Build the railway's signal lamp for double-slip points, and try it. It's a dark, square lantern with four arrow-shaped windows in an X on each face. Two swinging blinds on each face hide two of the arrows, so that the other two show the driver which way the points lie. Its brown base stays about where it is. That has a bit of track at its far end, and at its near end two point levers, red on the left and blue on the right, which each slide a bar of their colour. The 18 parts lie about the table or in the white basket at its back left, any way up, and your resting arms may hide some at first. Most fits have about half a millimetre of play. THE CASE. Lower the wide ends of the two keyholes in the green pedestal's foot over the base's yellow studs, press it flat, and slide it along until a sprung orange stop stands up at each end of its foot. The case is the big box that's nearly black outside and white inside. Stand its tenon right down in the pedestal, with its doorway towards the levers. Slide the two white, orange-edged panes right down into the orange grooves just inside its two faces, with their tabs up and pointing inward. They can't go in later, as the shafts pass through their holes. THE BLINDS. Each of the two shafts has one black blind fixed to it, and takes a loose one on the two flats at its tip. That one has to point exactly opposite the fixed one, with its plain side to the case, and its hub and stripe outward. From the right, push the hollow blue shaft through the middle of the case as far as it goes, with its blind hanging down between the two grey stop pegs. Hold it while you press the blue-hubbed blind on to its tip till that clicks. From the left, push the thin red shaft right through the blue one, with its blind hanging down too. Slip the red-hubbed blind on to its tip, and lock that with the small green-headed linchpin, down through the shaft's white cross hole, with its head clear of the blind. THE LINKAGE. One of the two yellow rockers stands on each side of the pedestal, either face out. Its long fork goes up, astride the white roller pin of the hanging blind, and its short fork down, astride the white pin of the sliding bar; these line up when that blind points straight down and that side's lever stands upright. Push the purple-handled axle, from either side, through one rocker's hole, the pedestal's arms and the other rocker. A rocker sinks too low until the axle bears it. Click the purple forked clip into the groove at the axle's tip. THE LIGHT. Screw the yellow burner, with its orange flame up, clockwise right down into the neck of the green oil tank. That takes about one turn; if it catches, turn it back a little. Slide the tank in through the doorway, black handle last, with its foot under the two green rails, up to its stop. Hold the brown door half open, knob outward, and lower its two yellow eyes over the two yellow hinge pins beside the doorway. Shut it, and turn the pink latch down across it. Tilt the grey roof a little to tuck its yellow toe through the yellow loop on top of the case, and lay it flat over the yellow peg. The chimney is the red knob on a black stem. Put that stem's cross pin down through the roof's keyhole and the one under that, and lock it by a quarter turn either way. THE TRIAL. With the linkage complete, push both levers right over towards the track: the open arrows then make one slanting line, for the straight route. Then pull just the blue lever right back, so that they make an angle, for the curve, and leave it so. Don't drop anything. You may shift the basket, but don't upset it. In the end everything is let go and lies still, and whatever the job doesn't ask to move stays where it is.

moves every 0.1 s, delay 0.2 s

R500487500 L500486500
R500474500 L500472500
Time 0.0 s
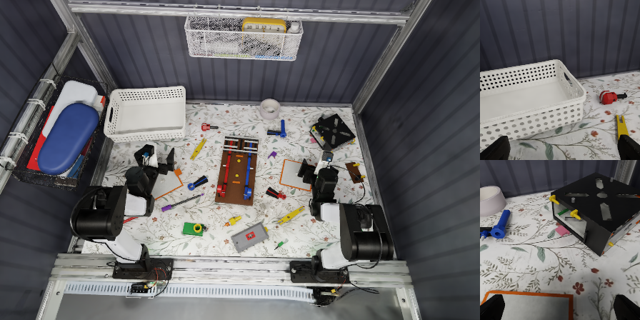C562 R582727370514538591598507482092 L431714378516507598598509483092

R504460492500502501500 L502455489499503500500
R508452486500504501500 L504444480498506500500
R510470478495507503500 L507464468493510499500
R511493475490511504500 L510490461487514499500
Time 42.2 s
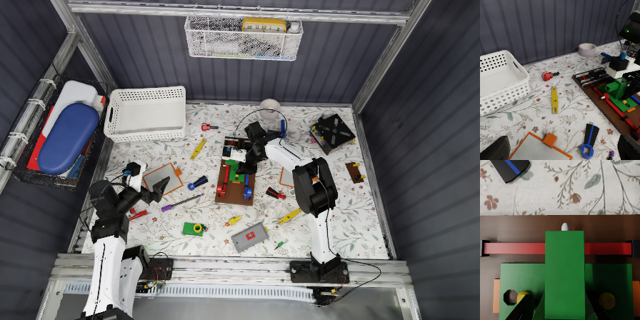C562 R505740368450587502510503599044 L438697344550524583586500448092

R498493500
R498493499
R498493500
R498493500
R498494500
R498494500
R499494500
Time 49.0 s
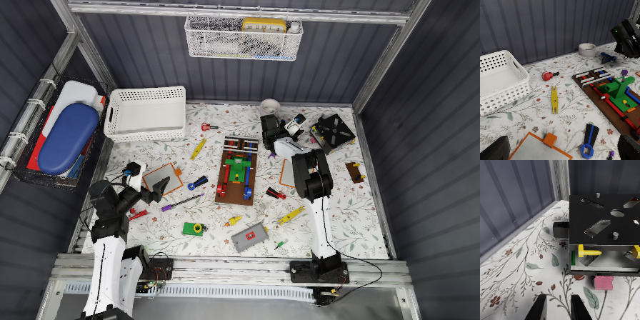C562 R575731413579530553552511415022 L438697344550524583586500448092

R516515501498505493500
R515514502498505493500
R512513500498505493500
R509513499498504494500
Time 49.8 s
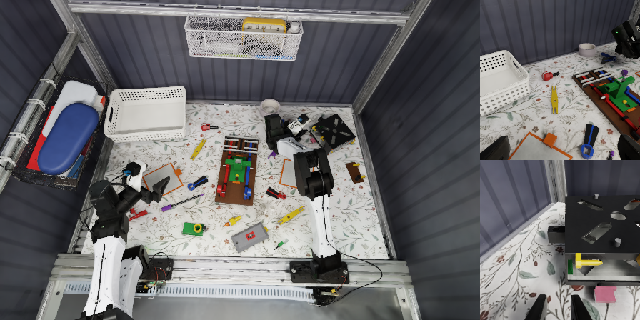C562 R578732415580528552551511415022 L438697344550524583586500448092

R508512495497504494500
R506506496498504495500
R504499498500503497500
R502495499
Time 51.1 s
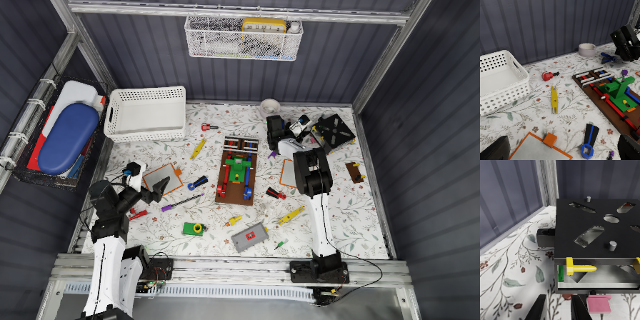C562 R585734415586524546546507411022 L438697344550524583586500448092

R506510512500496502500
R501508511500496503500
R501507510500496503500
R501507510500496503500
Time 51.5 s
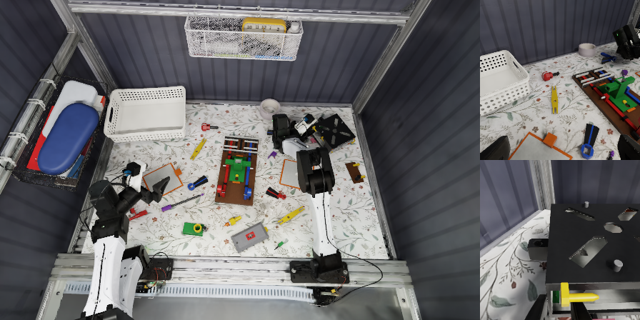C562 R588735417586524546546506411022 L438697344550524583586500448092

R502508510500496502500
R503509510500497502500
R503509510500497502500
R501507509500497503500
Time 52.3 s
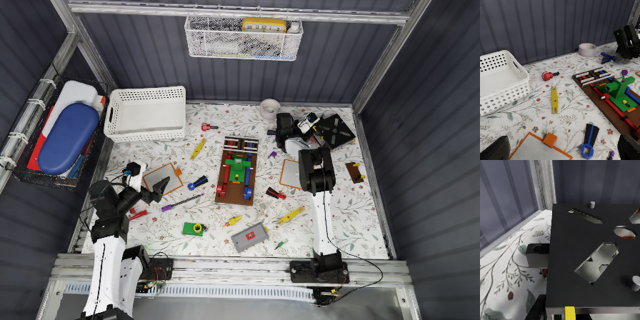C562 R591736419585524546546506412022 L438697344550524583586500448092

R497504504500497502500
R498504503500497502500
R498504502
R499504501
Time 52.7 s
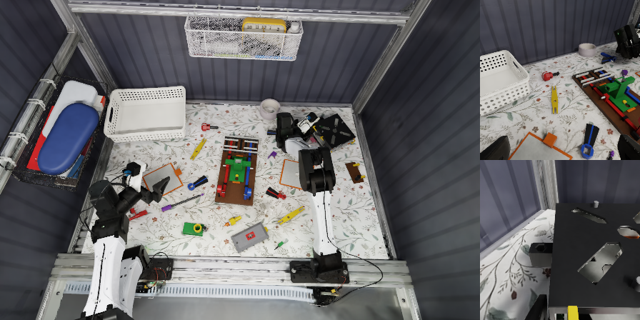C562 R591736420584525548548507412022 L438697344550524583586500448092

R499504499
R499504499
R500504498
R500503498
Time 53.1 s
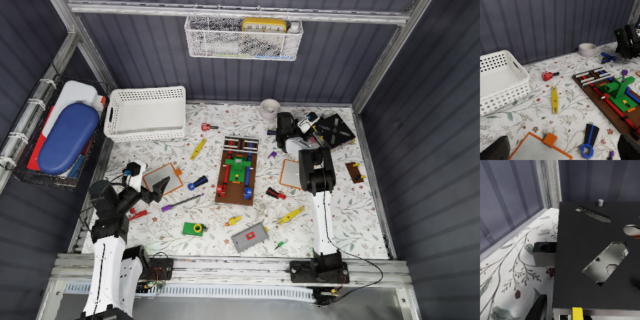C562 R590737421583526549548508413022 L438697344550524583586500448092

R500503498
R500502499
hold
hold
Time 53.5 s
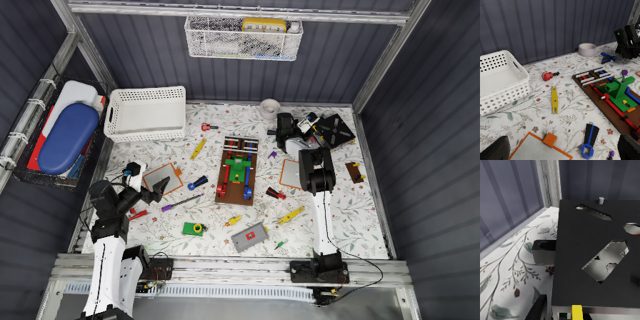C562 R590737421583526549549508413022 L438697344550524583586500448092

R500501499500501500485
R500500499500500500485
R500500499500500500487
hold
hold
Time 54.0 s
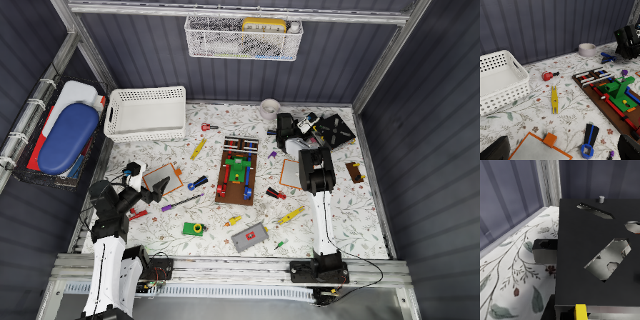C562 R590738420583526549549507413003 L438697344550524583586500448092

hold
hold
hold
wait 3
R498487496 L512492502496494500500
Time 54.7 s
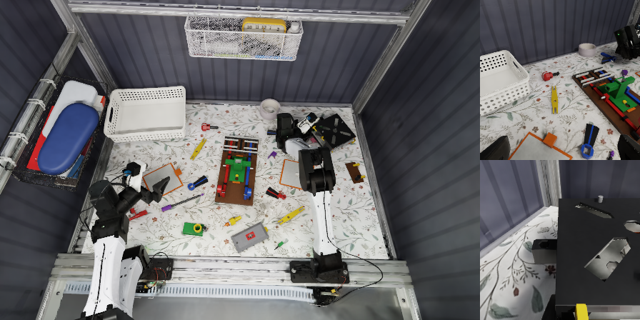C562 R590738420583526549549507413003 L438697344550524583586500448092

R497474493 L523483505492487500500
R496462478497494501498 L531472506490480500493
R495450466495489502498 L521465509490471500493
R493443463495485503498 L507472511488466500493
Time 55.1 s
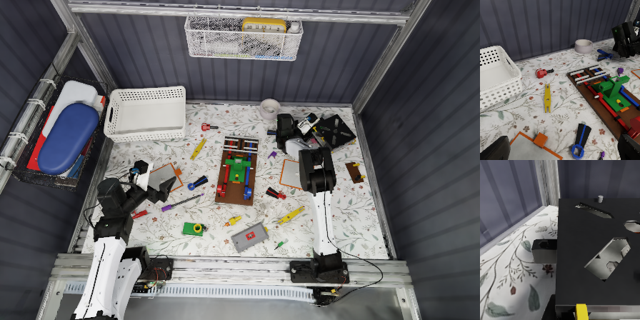C562 R591738417583528548549504413003 L449693343551529581585498448090

R490436472499483504498 L498482513487464501500
R489439481502484504498 L493492512487466501500
R489443481502483504498 L494490509489468502500
R490446479501482504498 L498484506491470501500
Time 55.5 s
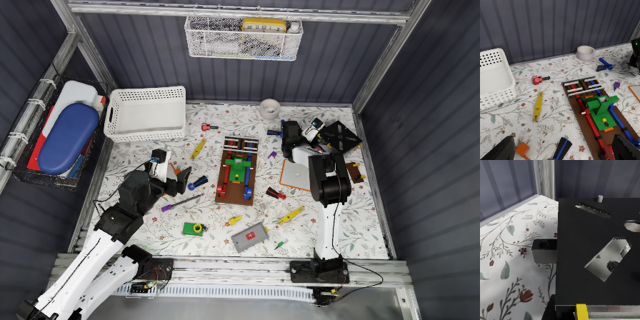C562 R590729402574538555561496421003 L458683345533538587594495466083

R491449480501483504498 L500481504493474501500
R492446479501483503498 L502480504493474501500
R491447477500482503498 L503483503492474502500
R492452476499483503498 L504485502492476502500
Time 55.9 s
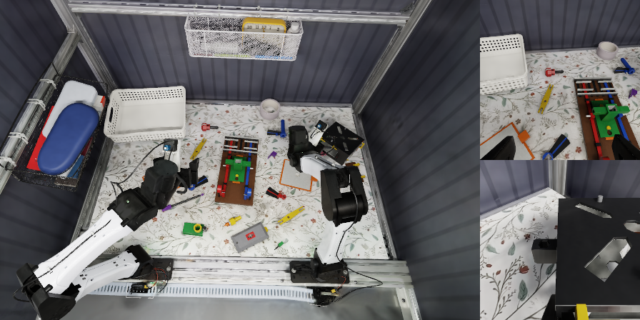C562 R587721392561545564574495433003 L464678347515546587599494487083

R493453474498483503498 L505487501492477502500
R493453473498483503498 L505488500492476503500
R493457473498483502498 L506489500492478504500
R493457472498482502498 L505499501491478505500
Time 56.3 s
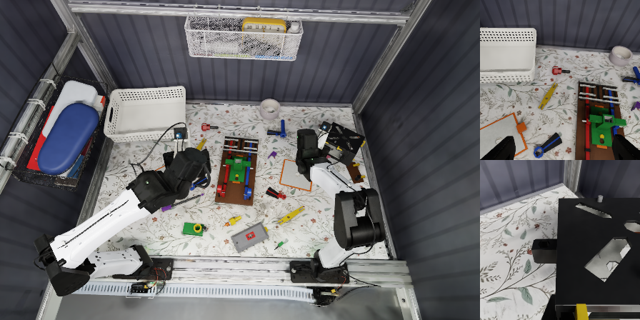C562 R584712382548553570584494446003 L472672350499554584600493506083

R492458470497482502498 L501508502491478506500
R492460471497482502498 L500512503491480506500
R492460469497482503498 L494516505494484506500
R492460468497481503498 L487518507496488506500
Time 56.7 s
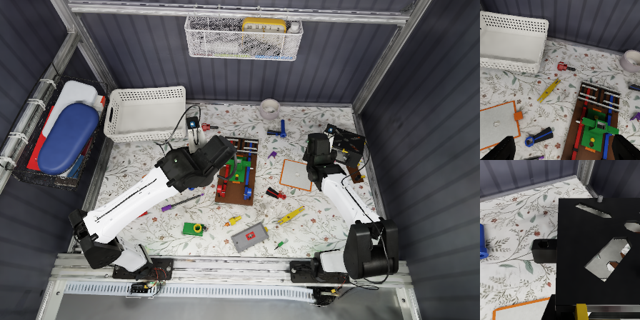C562 R582704370533561572593495462003 L479672354483562577596495526083

R492460470497482503498 L483515508498491506500
R490456470498480503498 L485509507499493505500
R488450470499479503498 L489508504499495506500
R489449472501480503498 L493506501499497506500
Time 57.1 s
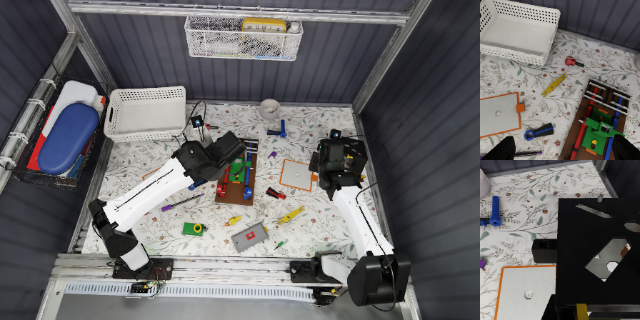C562 R581700358519570568597496478003 L477675356477564574594496533083

R490443475503479500498 L493505500499498506500
R491439478504478497498 L493504500500498506500
R492448487505482496498 L493503500500498506500
R495443497509482492498 L493503500500498505500
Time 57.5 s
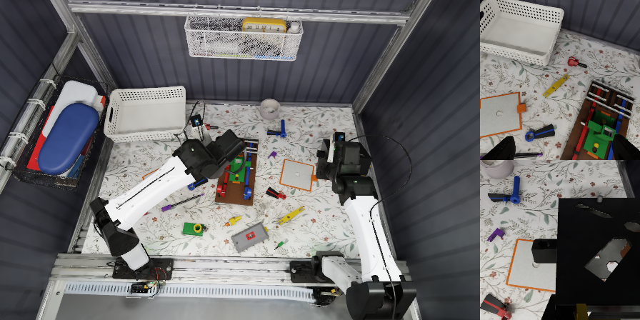C562 R580690350506575566600497494003 L477676356476564573594497533083

R498440504512482487498 L494503499499499504500
R500443508513485488498 L496502499499499503500
R485450511515484485498 L497501500
R471460510515483483498
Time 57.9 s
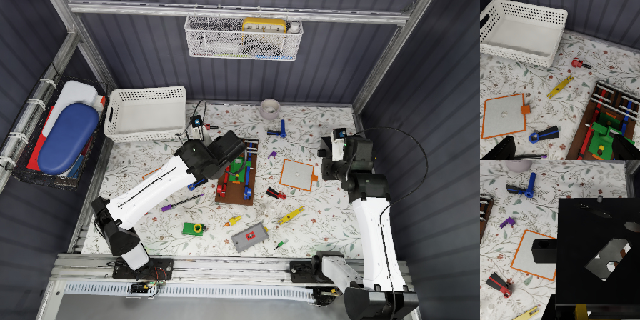C562 R579680349504574568599488508003 L476677356473563573594501534083

R460473507515482481498
R460479508518484481498
R476481509518491485498
R479483509520493486498
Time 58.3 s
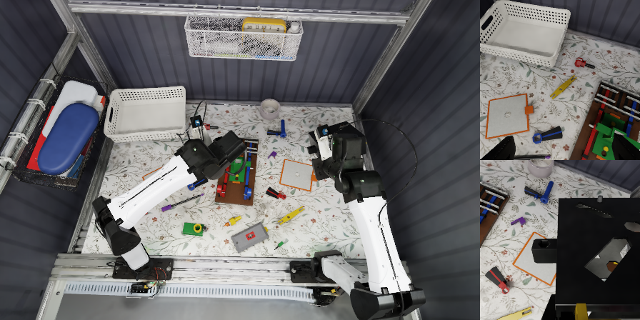C562 R567681348500572569592473528003 L475677356472563572594502535083

R477480511523493487498
R478477512523494489498
R474477512523493490498
R473478513524494490498
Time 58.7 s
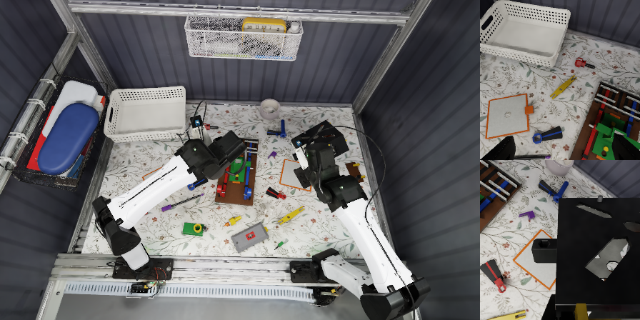C562 R557689347502570571582458539003 L475677356472563572594502535083

R475478513523495492498
R472481512522494492498
R470481514523495492498
R470482513522495493498
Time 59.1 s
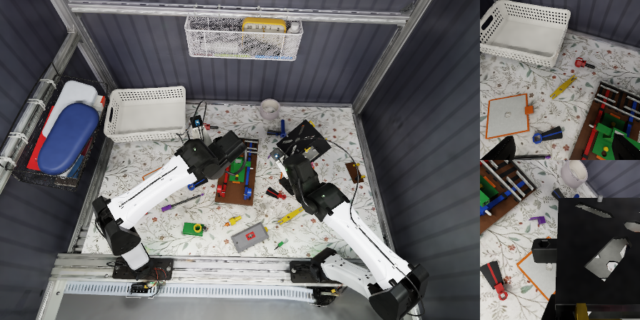C562 R549693347503564577570444544003 L475677356472563572594502535083

R467485512521494493498
R467484513521495493498
R467483513521496494498
R464485512521495495498
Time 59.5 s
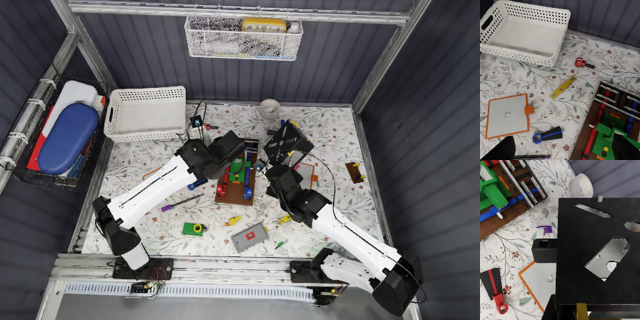C562 R537701347502557582553430548003 L475677356472563573594501535083

R463485511521496495498
R463484511521496496498
R461484511521496496498
R461485510521496497498
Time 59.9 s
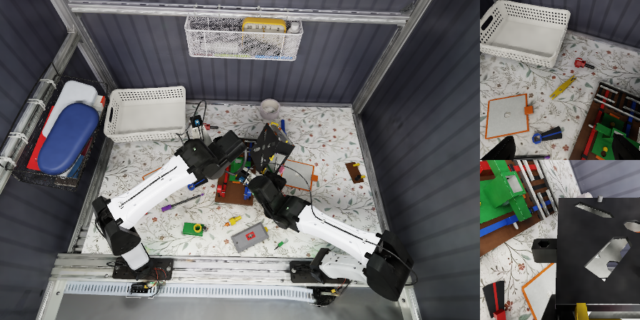C562 R526708347500550586536419547003 L475677356472563573594501535083

R459486509521496497498
R457486508520496498498
R456484509520497498498
R455483509520497499498
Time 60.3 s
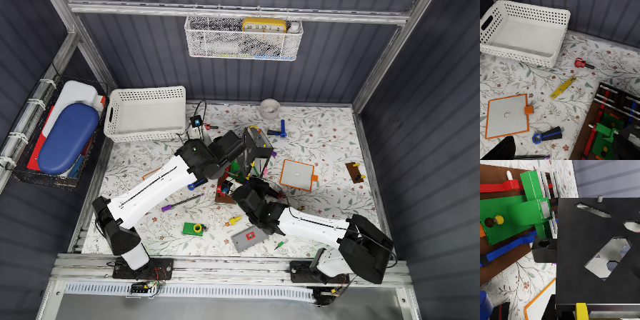C562 R515716347498542591519411541003 L475677356472563573594501535083

R464480507516497502498
R457481505513495502498
R450483504512493501498
R442487503512492499498
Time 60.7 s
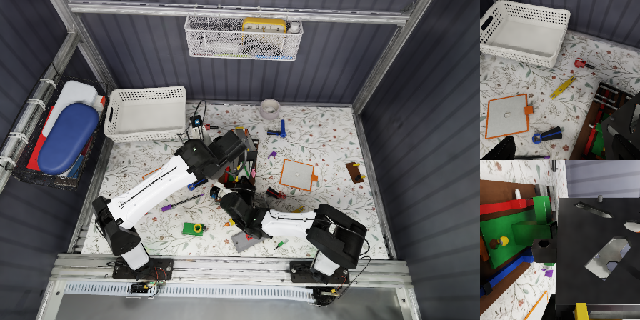C562 R509718349500532595510406532003 L475677356472563573594501535083

R455485502510494501498
R458479503509494501498
R460470506509495502498
R457468507510495502498
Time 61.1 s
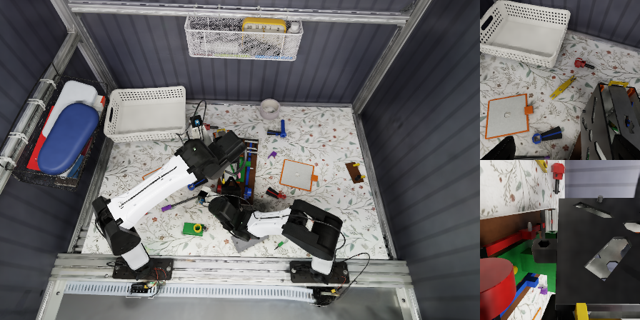C562 R498721349496526596499404526003 L475677356472563573594501535083

R460466506510496503498
R469465506509498506498
R474463506508499507498
R477463506508500508498
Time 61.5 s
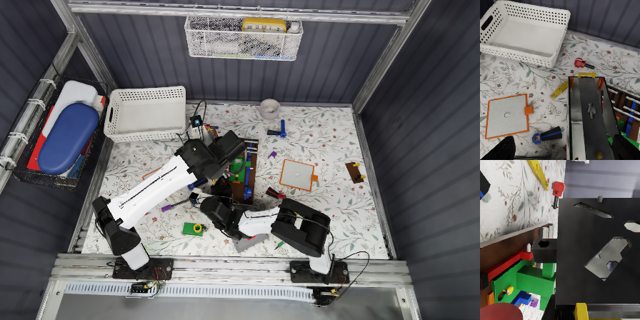C562 R489721351493524597489403523003 L475677356472563573594501535083

R478464506508500509498
R480466505507500509498
R481466505507500509498
R481465505507500509498
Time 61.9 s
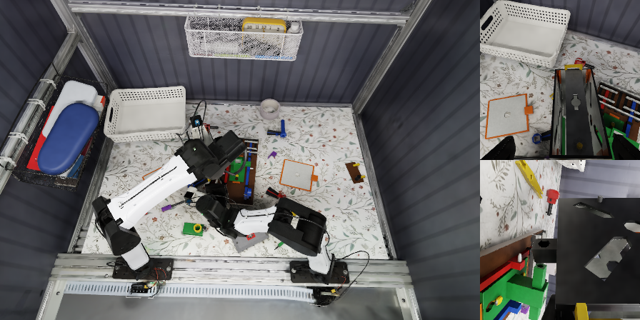C562 R485718352492522597485403521003 L475677356472563573594501535083

R480465505507500510498
R483467504507500510498
R485468503506501511498
R487469503506501512498
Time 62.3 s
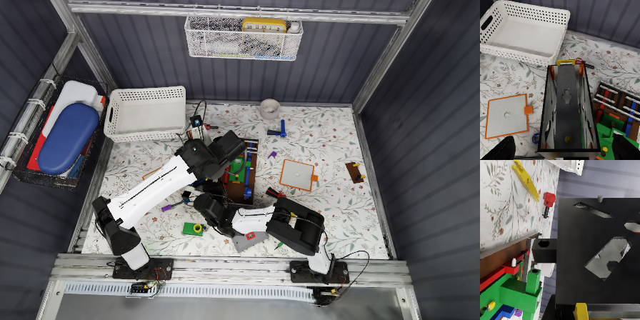C562 R483717353491521597482403519003 L476677356472563573594501535083

R488469503506501512498
R488470503505501512498
R489470503505501512498
R490472502505501512498
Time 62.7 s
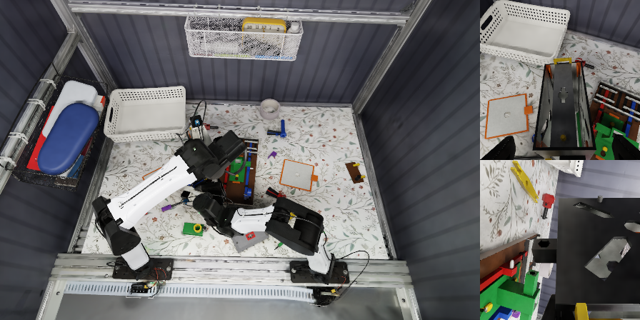C562 R482715353491520598483403518003 L476677356472563573594501535083

R495479501504501509498
R499487501503501506498
R501492501501501503498
R500495501
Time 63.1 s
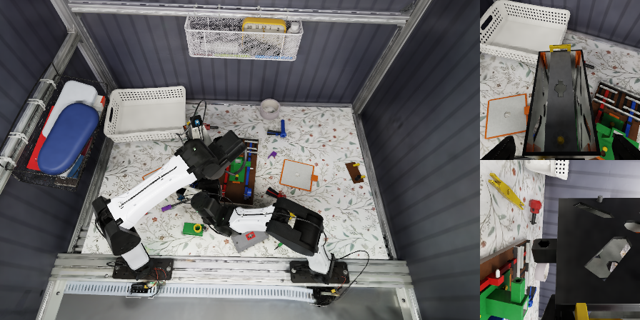C562 R480711353490516598491402515003 L476677356472563573594501535083

R500497500
R500497500
hold
hold
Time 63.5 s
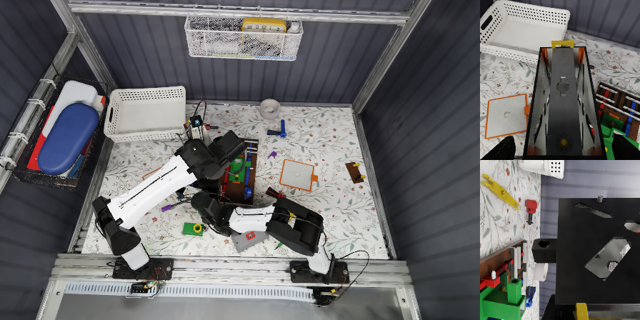C562 R479710354490515598492401514003 L476677356472563573594501535083

L497506507501500500500
L495511512
L495513512
R500498500 L496512511
R500497500 L498508510
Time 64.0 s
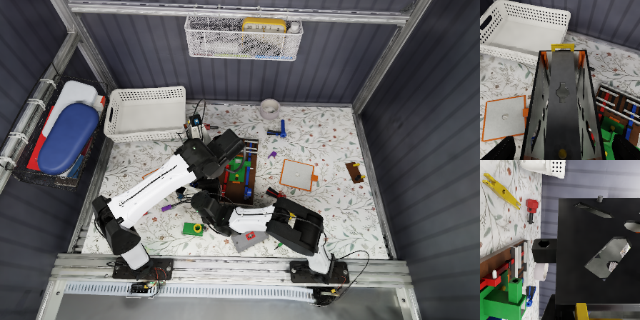C562 R480710354491515598491401515003 L474679359471563572593501536083

R500497500 L497509509
R500497500 L497506505
L498505504
L498504503
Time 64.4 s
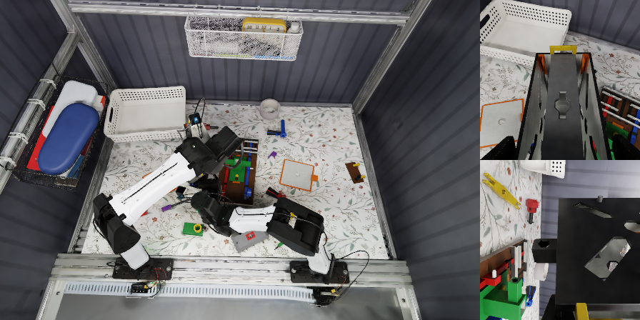C562 R480710353490515598492401514003 L474682363472563573593500536083

L496506504
L495507504
L496506504
L498503502
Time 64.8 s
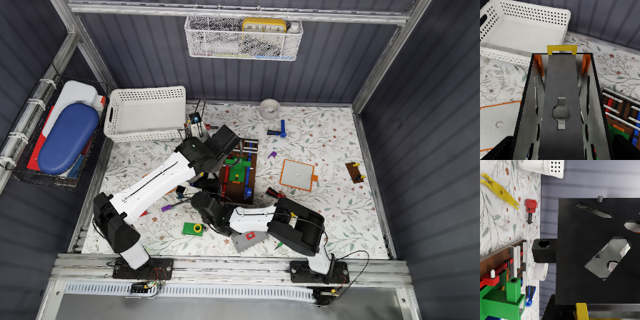C562 R480709353490515598492401514003 L473684365472563573593501536083

hold
L499501499
L498501498
L498502497
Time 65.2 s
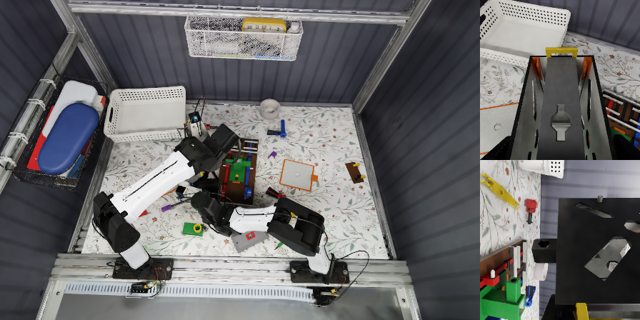C562 R480709353490515598492401514003 L473684366472562573593500536083

L498501498
L498500499
hold
hold
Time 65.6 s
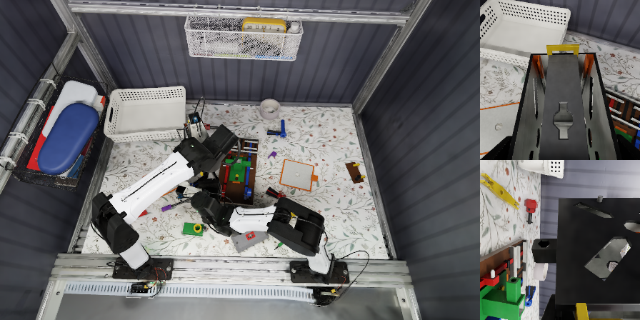C562 R480709353490515598492401514003 L472684365473563573594500535083

L500500500500499500480
L500500500500499500480
L500500500501499500489
hold
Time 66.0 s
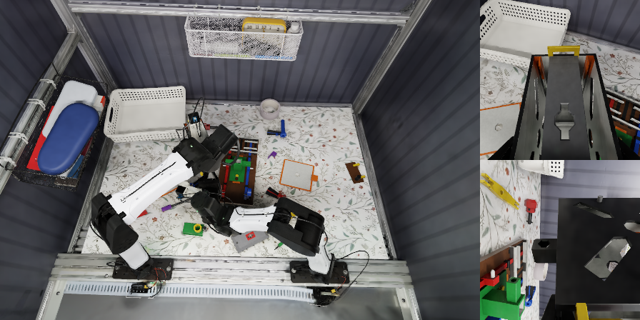C562 R480709353490515598492401514003 L472684365473563573594500535064

hold
hold
L500500499500500500460
L500500499500500500460
L500500499500500500460
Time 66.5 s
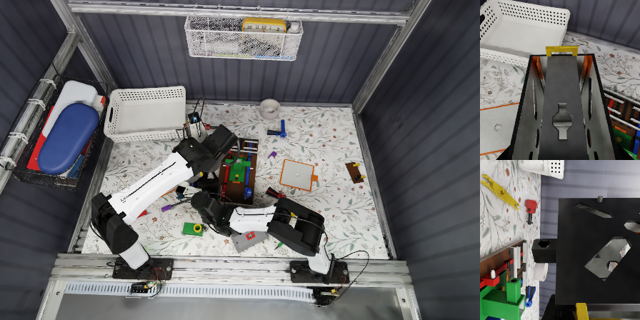C562 R480709353490515598492401514003 L472684365473563573594500535064

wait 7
R500499499
R500499499499500500519
R501499500499500500519
R501500500499500500515
R502503499 L501496502
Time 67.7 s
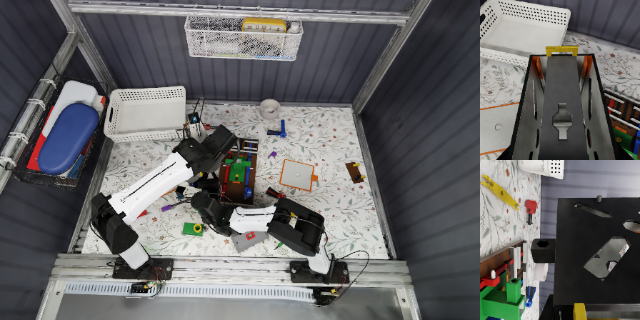C562 R479708353490515598494401514021 L472686365472563572594501535064

R501504499 L502496502
R501504499 L502496502
R501504499 L502496502
R501503499 L501496502
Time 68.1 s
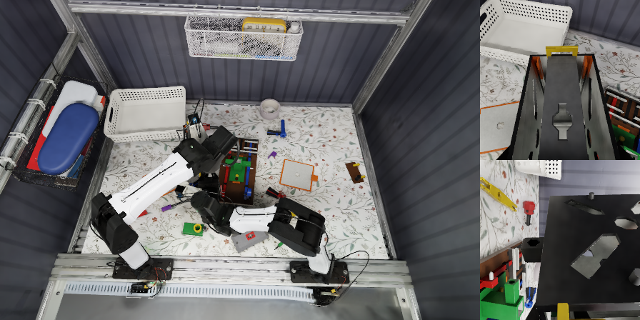C562 R479708353490515598495401514021 L472686365472563572594501535064

R502504500 L501496502
R501504500 L502496502
R501504500 L502497502
R500504499 L502497502
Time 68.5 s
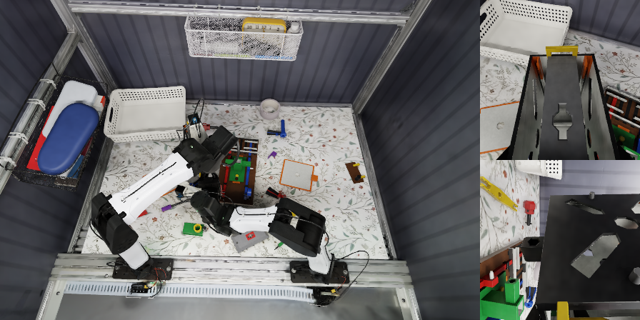C562 R479708353490515598494401515021 L472685365472563572594501535064

R500503499 L501497502
R500503500 L501498501
R501502500
R500502500
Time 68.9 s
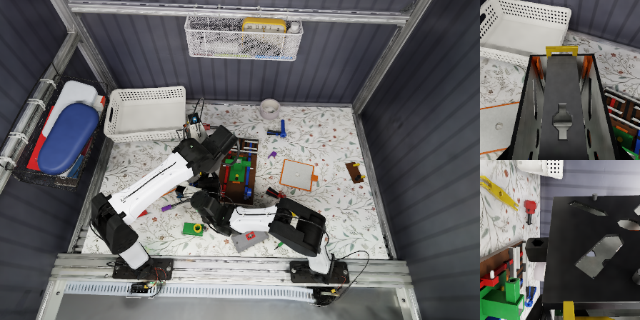C562 R480709353490516598493401515021 L472685365472563573594500535064

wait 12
R502500492
R503499483
R504497478
R505493476
R506491481
